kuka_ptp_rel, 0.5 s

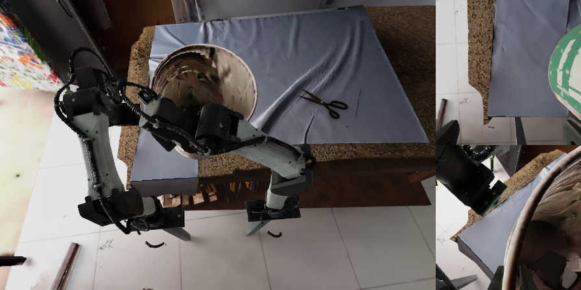R joints 76 97 129 -77 32 18, 176 116 1044, 66 46 -60, 64 -75 14, 15. L joints 13 78 98 -84 5 12, 277 277 937, 46 1 -89, 0 -100 -1, 94. Camera -165 -7 1539, 47 -3 -88, -8 -100 -1

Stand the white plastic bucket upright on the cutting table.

R: PTP_REL {A1 -0.06, A2 0.06, A3 0.22, A4 -0.21, A5 -0.11, A6 0.00}
R: GRIP(0.0)
